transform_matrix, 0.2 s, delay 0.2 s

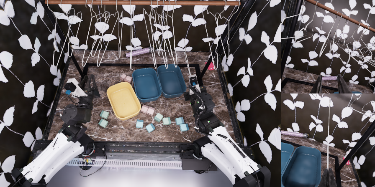R 294 -241 272, 99 2 -12, 6 -95 32, 3. L 243 249 364, 97 -1 25, -10 -93 34, 26. Camera -170 9 961, 49 1 -87, 3 -100 0
right matrix: 0.104 0.057 0.993 0.294 0.326 -0.945 0.021 -0.241 0.940 0.321 -0.117 0.272; gripper: 0.003
left matrix: -0.231 -0.095 0.968 0.243 0.357 -0.934 -0.007 0.249 0.905 0.344 0.250 0.364; gripper: 0.026

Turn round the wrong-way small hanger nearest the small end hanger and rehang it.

right matrix: -0.114 0.001 0.993 0.291 0.055 -0.998 0.008 -0.259 0.992 0.055 0.114 0.386; gripper: 0.000
left matrix: -0.318 -0.173 0.932 0.240 0.072 -0.985 -0.158 0.268 0.945 0.017 0.326 0.405
